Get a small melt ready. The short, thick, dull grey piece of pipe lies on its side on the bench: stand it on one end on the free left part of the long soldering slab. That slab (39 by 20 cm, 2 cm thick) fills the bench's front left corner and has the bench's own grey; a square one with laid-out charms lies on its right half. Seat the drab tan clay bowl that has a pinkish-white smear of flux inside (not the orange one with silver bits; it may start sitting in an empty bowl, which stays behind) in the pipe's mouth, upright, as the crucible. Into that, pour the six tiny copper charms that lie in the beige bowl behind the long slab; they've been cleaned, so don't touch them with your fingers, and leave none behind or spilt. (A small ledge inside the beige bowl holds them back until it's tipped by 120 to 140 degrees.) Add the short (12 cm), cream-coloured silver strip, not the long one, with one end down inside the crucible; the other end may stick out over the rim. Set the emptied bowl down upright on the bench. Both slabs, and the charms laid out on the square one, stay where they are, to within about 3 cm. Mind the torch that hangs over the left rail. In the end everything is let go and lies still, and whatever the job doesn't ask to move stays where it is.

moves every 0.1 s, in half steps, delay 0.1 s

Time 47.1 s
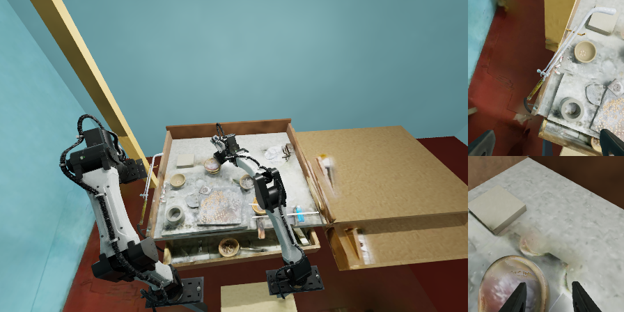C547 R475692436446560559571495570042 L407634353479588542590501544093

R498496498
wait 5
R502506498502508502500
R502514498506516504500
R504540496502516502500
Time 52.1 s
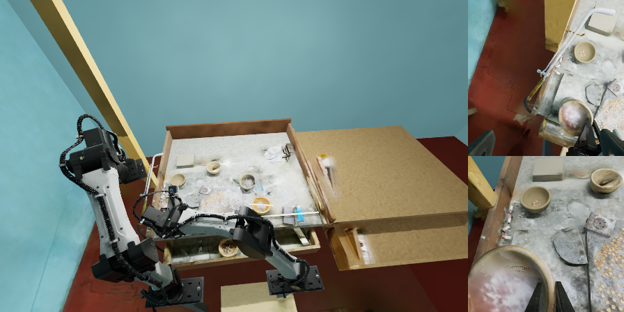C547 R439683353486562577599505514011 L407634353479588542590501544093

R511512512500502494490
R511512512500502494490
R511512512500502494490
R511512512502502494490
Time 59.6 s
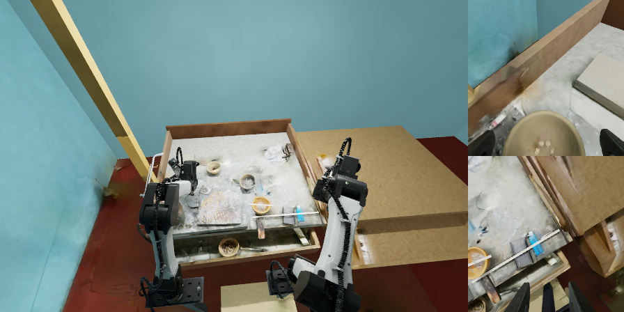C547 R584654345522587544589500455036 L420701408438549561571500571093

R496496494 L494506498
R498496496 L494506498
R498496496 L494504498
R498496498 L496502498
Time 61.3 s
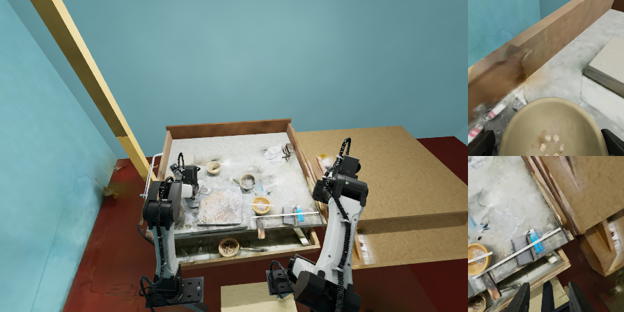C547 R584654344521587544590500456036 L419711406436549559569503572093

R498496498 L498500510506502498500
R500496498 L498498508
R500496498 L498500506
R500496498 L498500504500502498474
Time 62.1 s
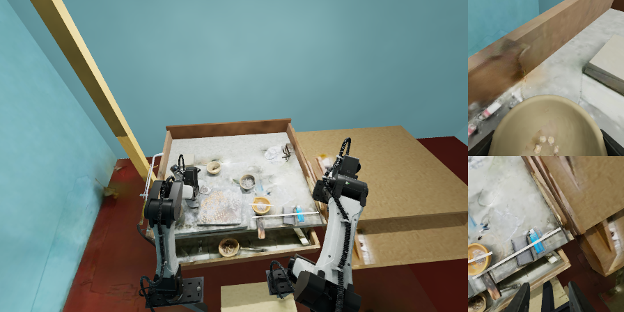C547 R584654344521587544590500456036 L419712407436548560570502572083

R500496498
R500496498
R500496498 L501444514496508506490
R500496498 L503386524493514512490
R500496498 L518366507475524521490
R500496498 L536350490465534524490
R500496498 L547354472459540526490
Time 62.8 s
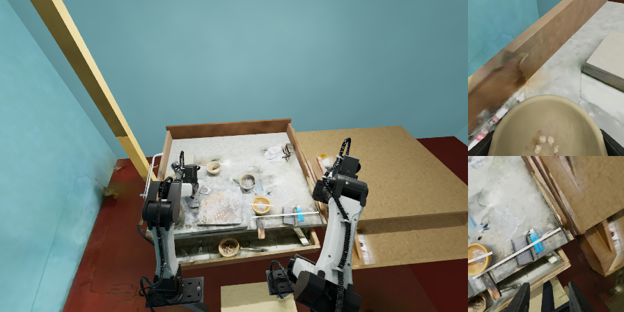C547 R584654344521587544590500456036 L420706406437550559573514567083

R498496498 L556376455449544526490
R498496498 L560400443443546529490
R500496498 L555410434439546529490
R500496498 L547412428439546529490
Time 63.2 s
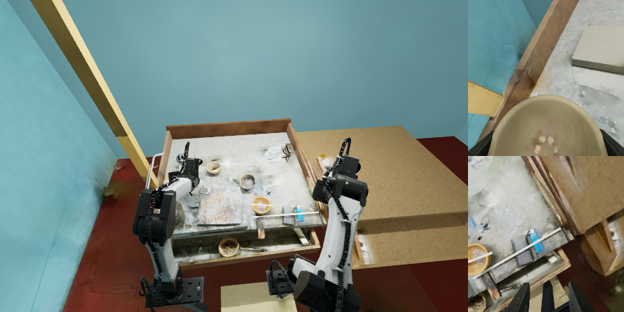C547 R584654344521587544590500456036 L427692400441557557580539545083

R500496498 L543408428441546527490
R498496498 L535410426443546525490
R500496498 L529412425443548525490
R498496498 L519420421441550523490
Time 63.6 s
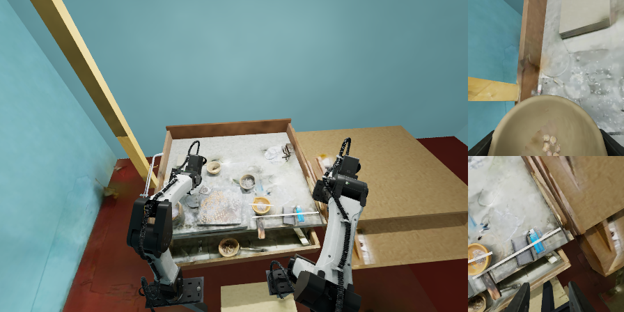C547 R584654344521587544590500456036 L433685390444566550580559511083

R500496498 L512422419441552521490
R500496498 L502426418443552519490
R500496498 L492428418443552517490
R498496498 L486430419443554517490
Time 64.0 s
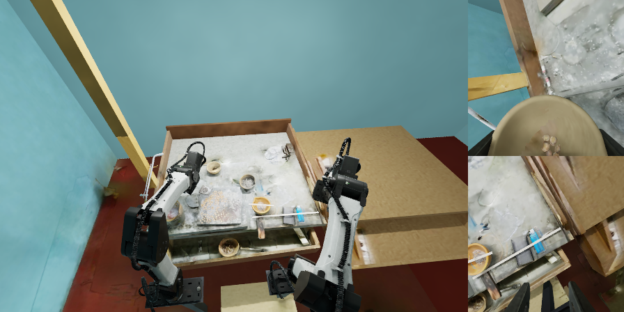C547 R584654344521587544590500456036 L434679380447574542571566474084

R498496498 L484432419443554515490
R500496498 L476436417442554513490
R500496498 L476440415442556511490
R500496498 L476446415442558509490
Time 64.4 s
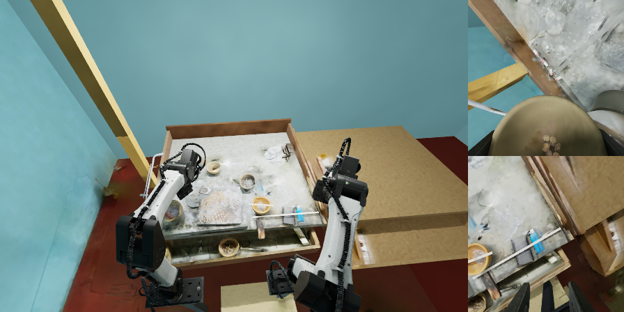C547 R584654344521587544590500456036 L432674371450580533554558439084

R498496498 L480450413442558509490
R498496498 L484454417444556506490
R500496498 L486460421446554504490
R500496498 L488476420446552502490
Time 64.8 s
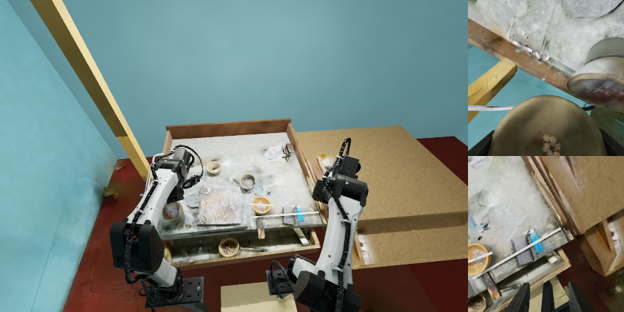C547 R584654344521587544590500456036 L428671362452585522531540414084

R500496498 L490492416444550500490
R498496498 L497510426444548496490
R500496498 L501528434442548495490
R500496498 L503536440444546494490
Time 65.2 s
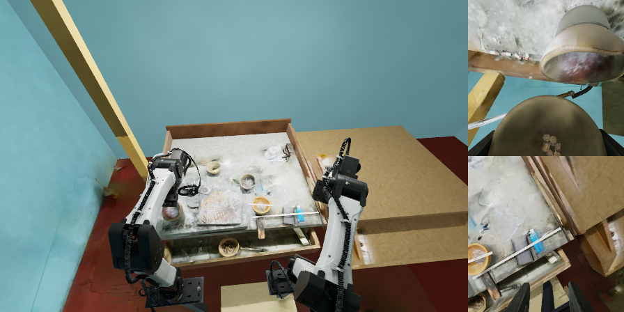C547 R584654344521587544590500456036 L427673356454588512508518402084

R500496498 L505538442446546492490
R498496498 L504522458462532494490
R500496498 L505506472478520493490
R500496498 L503496478486508495490
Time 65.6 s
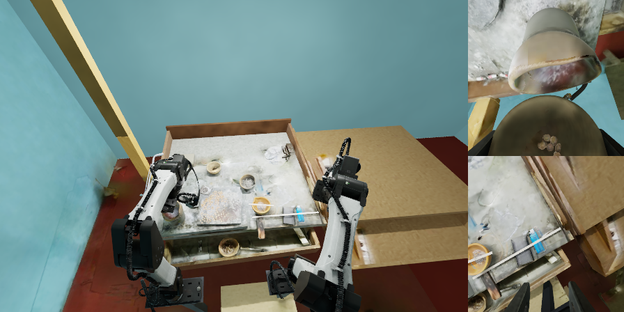C547 R584654344521587544590500456036 L427678353456590505488499401084

R500496498 L503494478490504494490
R498496498 L501494478492500494490
R500496498 L501494476492500494490
R500496498 L501494478492500494490
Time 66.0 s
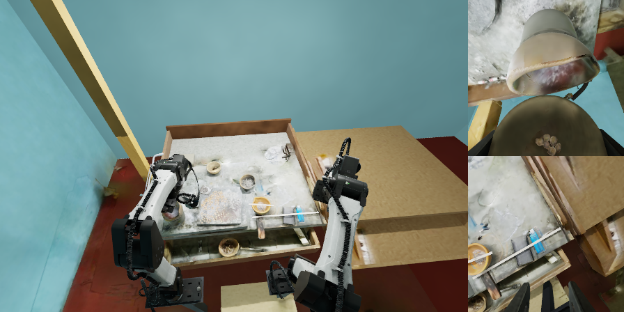C547 R584654344521587544590500456036 L427679353456590505485498401084

R500496498 L501494476492498494490
R498496498 L501492476492498494490
R500496498 L501492478492498494490
R500496498 L501492478492498494490
R500496498 L501492478492498494490
R498496498 L501492478492498496490
R498496498 L499492476492498496490
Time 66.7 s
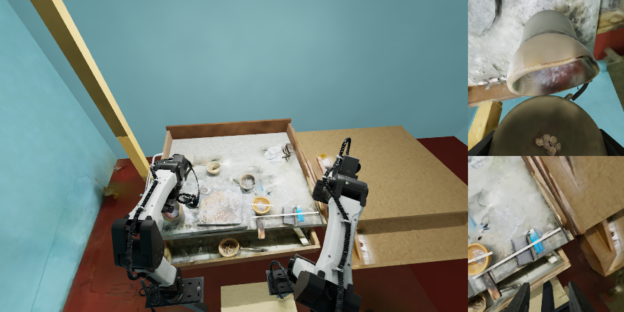C547 R584654344521587544590500456036 L428679353457590505485498401084

L499492478492498496490
L499492478492498496490
L501492478492498496490
L501492478492498496490
L501492478492498496490
L501492478492498496490
L501492478492498496490
L499492478492498496490
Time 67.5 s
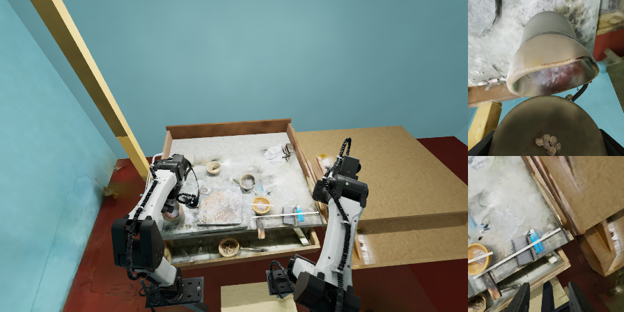C547 R584653344522587544590500456036 L428679352458590504485498401084

L499492480494500498490
L499490486
L502490490
L502490490
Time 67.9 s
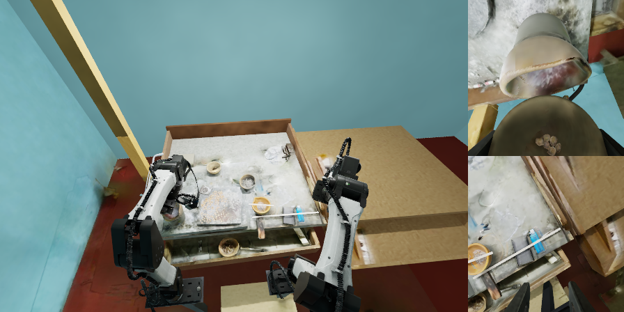C547 R584653344522587544590500456036 L427679351458591502486495401084

L498488496504502510490
L496488502513504521490
L496488504515508533490
L494486506520512543490
L494478510526512547490
L491470512530512551490
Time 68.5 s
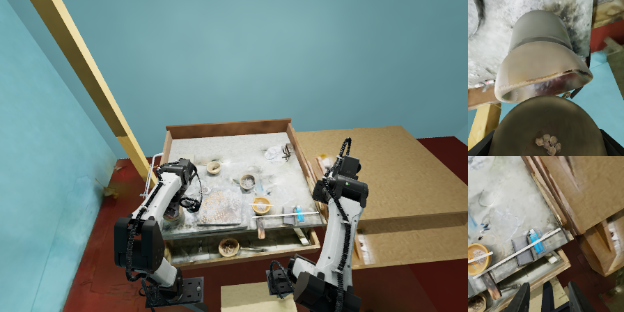C547 R584653344522587544590500456036 L428681351448585505480494402084

L491466512532512551490
L491464512532514553490
L492462508532514553490
L494458508532512553490
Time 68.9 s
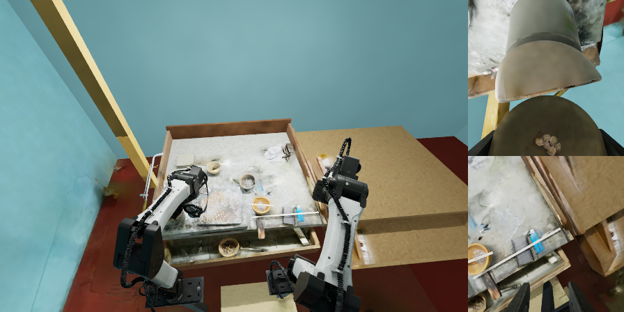C547 R584653344522587544590500456036 L429681351433572516472495404084

L496462502524512555490
L496468498519510559490
L496470496519508561490
L498472494517508563490
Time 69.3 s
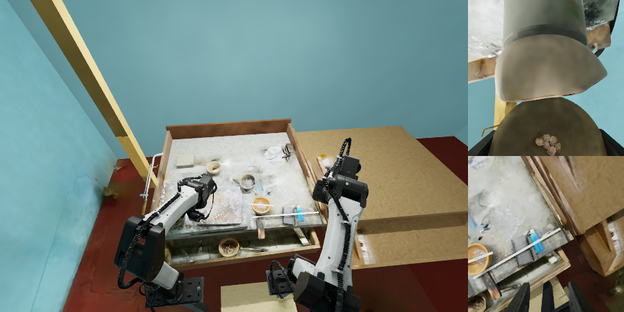C547 R584653344522587544590500456036 L431680351421555526466495406084

L498470492519512561490
L502464494521516561490
L504464496520516555490
L506468500520516549490
